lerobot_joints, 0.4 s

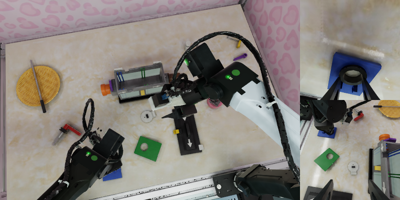R joints 23 93 78 -55 -41 -68, 284 -65 198, -3 71 -71, 99 11 6, 56. L joints -43 88 43 -47 2 -58, 155 151 25, -6 0 -100, 27 -96 -2, 34. Camera 156 3 767, 27 -6 -96, -21 -98 0
{"right_j1.pos": 23.3, "right_j2.pos": 93.1, "right_j3.pos": 77.9, "right_j4.pos": -55.3, "right_j5.pos": -41.2, "right_j6.pos": -67.6, "right_grip.pos": 59, "left_j1.pos": -42.7, "left_j2.pos": 87.6, "left_j3.pos": 42.9, "left_j4.pos": -46.9, "left_j5.pos": 2.2, "left_j6.pos": -58.3, "left_grip.pos": 36}

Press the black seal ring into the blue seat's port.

{"right_j1.pos": 23.3, "right_j2.pos": 93.1, "right_j3.pos": 77.9, "right_j4.pos": -55.3, "right_j5.pos": -41.2, "right_j6.pos": -67.6, "right_grip.pos": 60, "left_j1.pos": -42.7, "left_j2.pos": 85.4, "left_j3.pos": 45.3, "left_j4.pos": -50.5, "left_j5.pos": 1.6, "left_j6.pos": -58.4, "left_grip.pos": 36}
